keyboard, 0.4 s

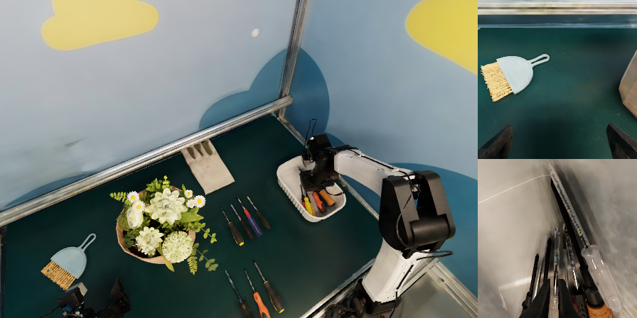R 269 735 392, -2 99 13, 99 0 15, 11. L -366 688 51, -40 43 81, 89 -3 45, 92. Camera 762, 1 82 58, 100 -1 0

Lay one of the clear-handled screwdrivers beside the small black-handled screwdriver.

R> r1
